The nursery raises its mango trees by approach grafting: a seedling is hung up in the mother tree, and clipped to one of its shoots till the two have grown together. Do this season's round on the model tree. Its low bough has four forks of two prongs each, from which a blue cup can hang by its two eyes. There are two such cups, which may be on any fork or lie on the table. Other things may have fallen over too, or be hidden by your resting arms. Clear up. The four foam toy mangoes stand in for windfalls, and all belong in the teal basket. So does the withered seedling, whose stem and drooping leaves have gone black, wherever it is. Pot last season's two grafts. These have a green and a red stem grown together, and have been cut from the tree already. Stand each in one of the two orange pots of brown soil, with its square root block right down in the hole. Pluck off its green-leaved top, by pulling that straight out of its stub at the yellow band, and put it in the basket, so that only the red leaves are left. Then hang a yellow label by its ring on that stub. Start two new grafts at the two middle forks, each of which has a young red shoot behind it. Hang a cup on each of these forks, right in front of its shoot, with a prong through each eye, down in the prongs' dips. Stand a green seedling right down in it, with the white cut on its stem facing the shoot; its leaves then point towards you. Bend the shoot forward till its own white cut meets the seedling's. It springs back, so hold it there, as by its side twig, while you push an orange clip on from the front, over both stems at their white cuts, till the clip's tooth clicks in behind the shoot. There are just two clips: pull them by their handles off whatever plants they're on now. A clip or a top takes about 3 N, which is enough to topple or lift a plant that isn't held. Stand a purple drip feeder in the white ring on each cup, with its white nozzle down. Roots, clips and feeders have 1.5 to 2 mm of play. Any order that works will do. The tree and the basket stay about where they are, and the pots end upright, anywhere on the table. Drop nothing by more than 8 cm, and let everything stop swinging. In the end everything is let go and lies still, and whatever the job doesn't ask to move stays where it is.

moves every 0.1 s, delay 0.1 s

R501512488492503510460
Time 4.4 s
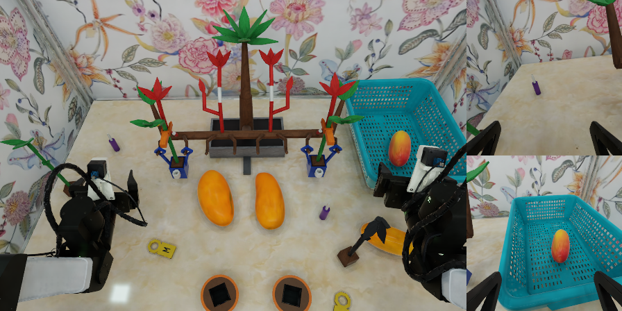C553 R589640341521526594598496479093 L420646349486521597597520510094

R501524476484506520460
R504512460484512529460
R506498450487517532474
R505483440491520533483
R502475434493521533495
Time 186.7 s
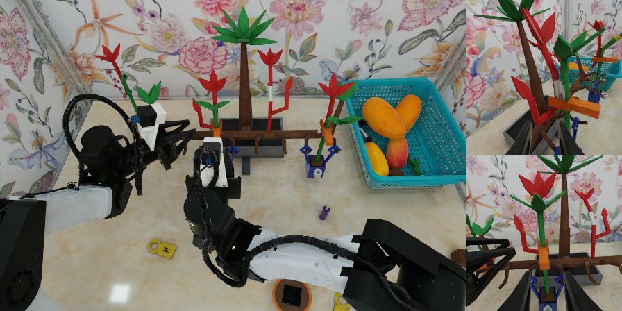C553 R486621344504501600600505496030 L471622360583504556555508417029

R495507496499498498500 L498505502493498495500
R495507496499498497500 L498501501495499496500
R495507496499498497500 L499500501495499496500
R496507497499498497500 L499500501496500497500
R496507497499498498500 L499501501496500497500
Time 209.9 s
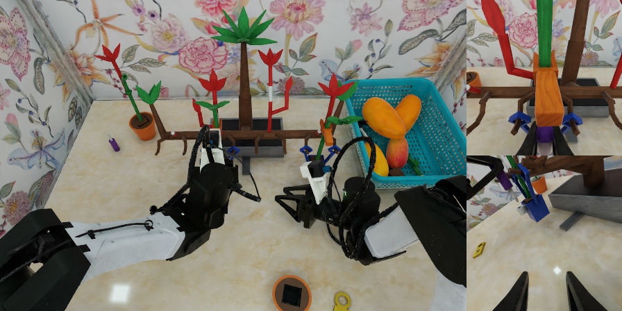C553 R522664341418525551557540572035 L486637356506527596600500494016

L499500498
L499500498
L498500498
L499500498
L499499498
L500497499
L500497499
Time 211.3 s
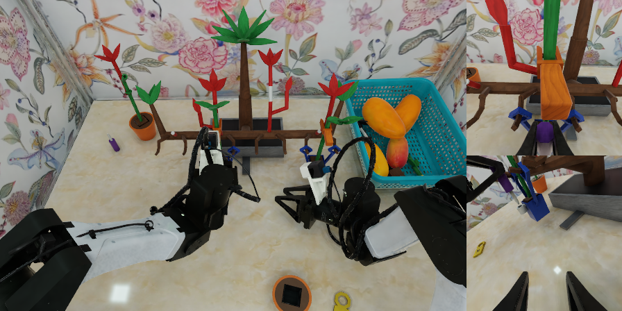C553 R522664341418525551557540572035 L485639356505529596600498495016

L499508501500499500490
L500509500503497499490
L500510499505495498490
L501518497504496500490
L502524496502497503490
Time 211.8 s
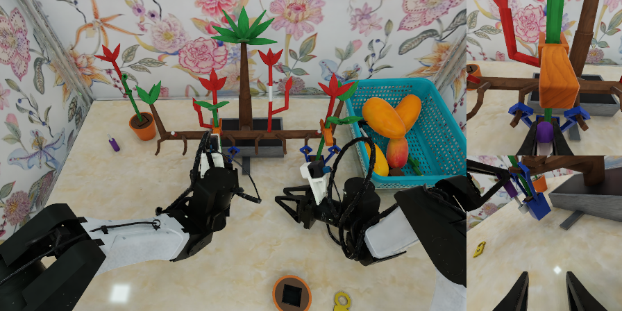C553 R522664341418526551557540572035 L485642356502528596600498498016

L501518496501498503490
L501509498
L500502499
L500502499
L500502499
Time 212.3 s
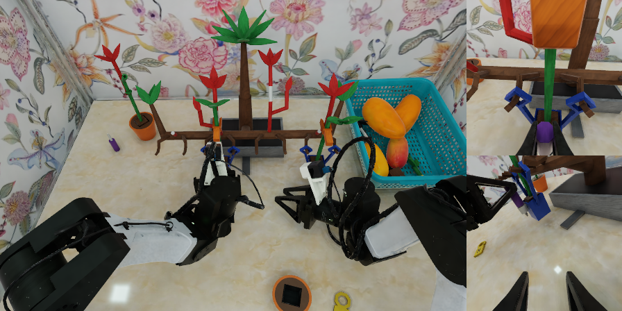C553 R522664340417526550556540572035 L485647356499527596600499501016

L500501499499500501490
hold
hold
hold
hold
hold
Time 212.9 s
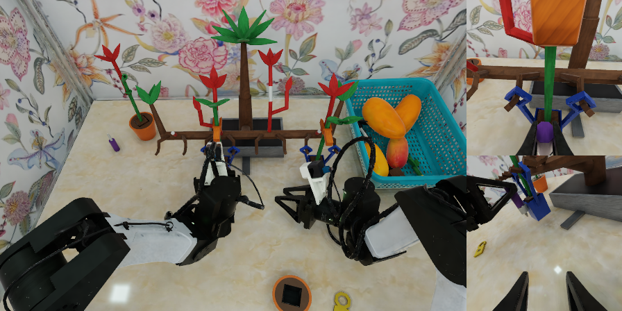C553 R522664341417525550556540572035 L485647356499528596600500501016

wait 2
L500499500500500500520
L500499500500500500520
L500499500500500500517
L501498500
L501496501
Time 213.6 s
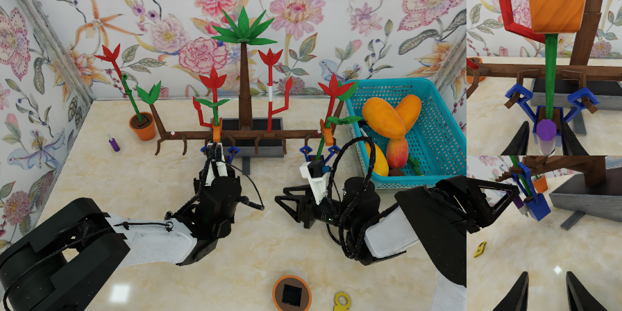C553 R522664341417525550556540572035 L485648355498529596600501501034

L501496501
L498496488501499499500
L495495476500497499500
L496504460494498497515
L497513452489500495515
L490521450481499489509
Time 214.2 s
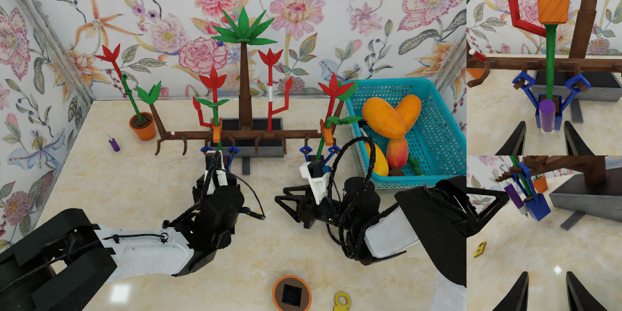C553 R522664341417525550556540572035 L485647346500532595600500501048

L482527449475498484500
L476522457473493479500
L475519461471489476500
L474523464469485477500
L475524464468482478500
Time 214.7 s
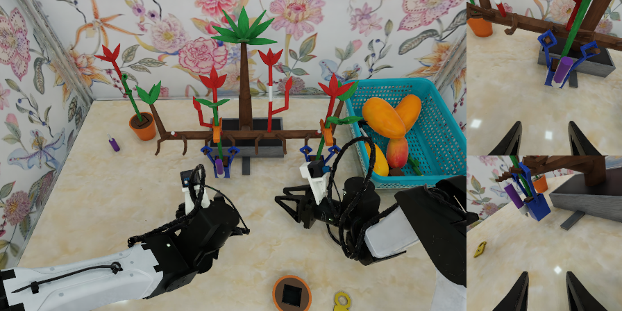C553 R522664341417525550556540572035 L478649331504556583597478511049

L475522465469479480500
L476521464469477482500
L476521464469475484500
L476522464469473487500
L477519464470471489500
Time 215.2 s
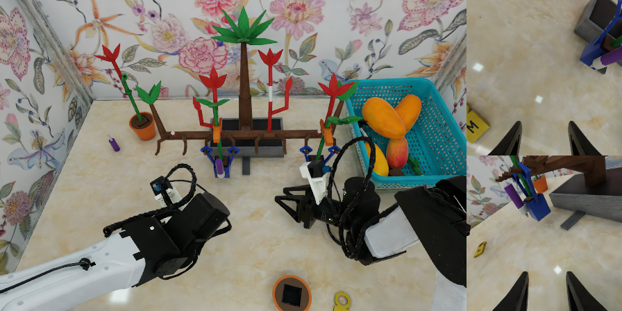C553 R522664341417525550556540572035 L469653324499578562585468542049

L479517465471470491500
L480517466472469493500
L480517467472468495500
L481516470474468497500
L482515472476469498500
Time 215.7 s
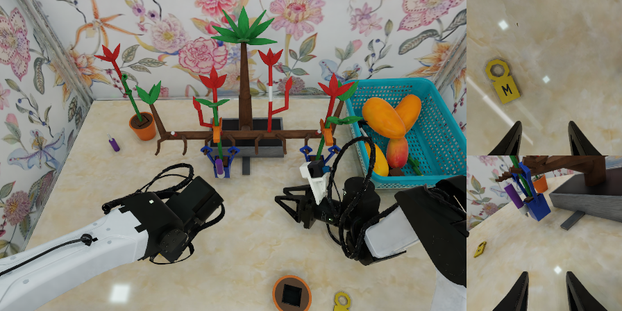C553 R522664341417525550556540572035 L461658317489594532557480579049

L484514476479474500500
L486514478482478501500
L489512483485484501500
L491510485488488501500
L494506488491492501500
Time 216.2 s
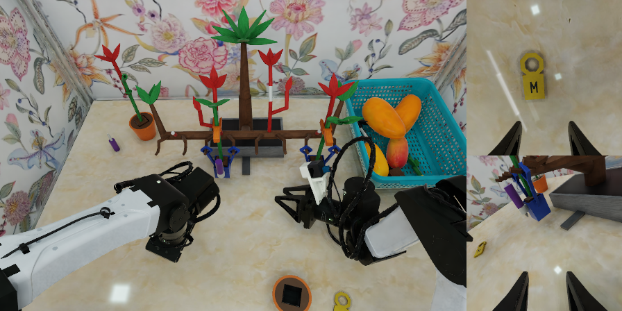C553 R522664341417525550556540572035 L456662313484598513536494593049

L496504489493495501500
L497503491493496501500
L497503491494497501500
L496504492495498502500
L494504492496499503500
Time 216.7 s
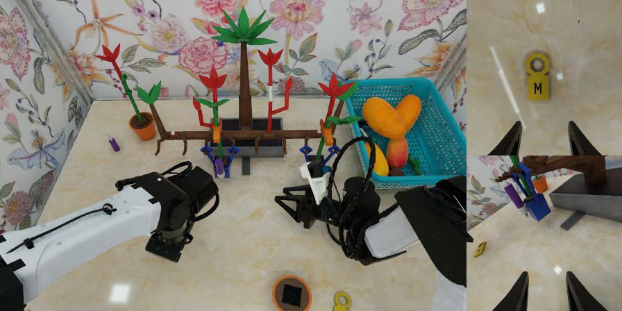C553 R522664341417525550556540572035 L456663313484598512533494594049

L494504492496500503500
L494504492496500503500
L494504493496499503500
L493504493496499503500
L493504493496499503500
L493504493496499503500
L494504492496499503500
L494504493496499503500
L494504492496500503500
L494504493496499503500
L494504493496499503500
L494504493496499503500
L494504493496499503500
L491515494496500503500
L488526495496501504500
L486532496496501503500
L488531500
L491525502500501501500
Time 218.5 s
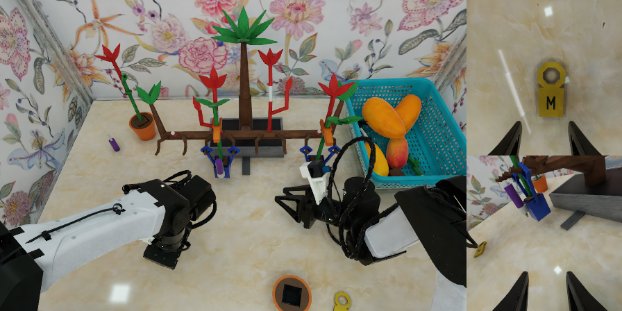C553 R522664341417525550556540572035 L452670310479598506532501595049

L493521501499501501500
L496514502
L497510502
L497510502
L497510502
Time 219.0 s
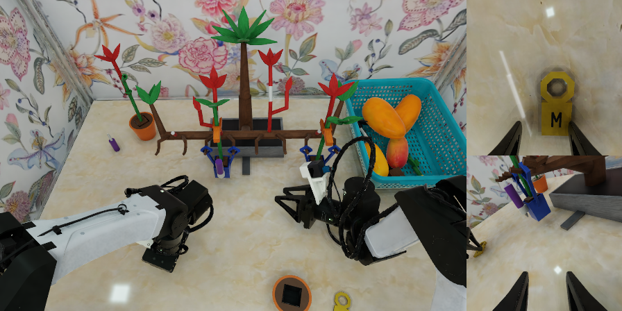C553 R522664341417525550556540572035 L450674310478597505532502595049

L500507504502500500500
L503503507503500498500
L503503507503500498500
L503504506503500498500
L503504506503500498500
L503504506503500498500
L503504506503500498500
L503504506503500498500
L503504505
L502503504
L502503502
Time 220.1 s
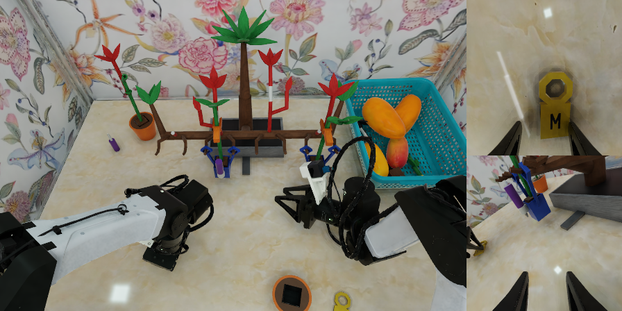C553 R522664341417525550556540572035 L451674311479597508532499595049

hold
L500500497
L498499496497500501500
L498499495497500501500
L498499494496500501500
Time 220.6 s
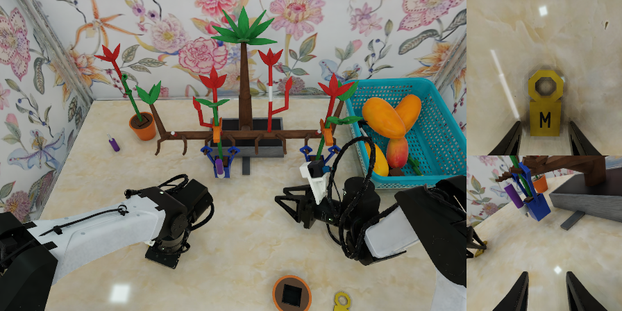C553 R522664341417525550556540572035 L452675313481598510532496595049

L498499494497500501500
L498499494497500501500
L498499494497500501495
L498499494497500501495
L497499494496500501492
L497499494496500501492
L498499494497500501492
L498499495497500501492
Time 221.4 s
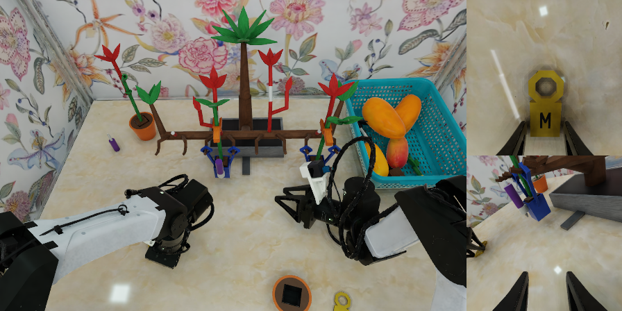C553 R522664341417525550556540572035 L451675313481598510532496595037

L498499495497500501492
L498499495497501501492
L498499495497501501492
L498499495497500501492
L498499495497500501495
